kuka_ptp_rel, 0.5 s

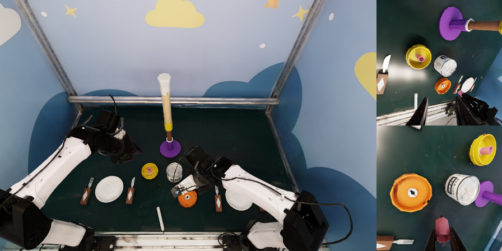R joints 45 76 54 -43 -1 -79, 214 -86 125, 27 31 -91, 78 48 40, 17. L joints -18 82 74 -57 23 -50, 291 135 202, 23 -49 -84, 37 -76 54, 38. Camera -125 -53 885, 64 -2 -77, -1 -100 2

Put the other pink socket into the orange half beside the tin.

R: PTP_REL {A1 3.36, A2 11.36, A3 10.01, A4 -9.24, A5 1.58, A6 -13.40}
R: GRIP(11.5)
L: PTP_REL {A1 4.95, A2 -2.40, A3 0.50, A4 -1.27, A5 -2.04, A6 9.68}
L: GRIP(38.9)
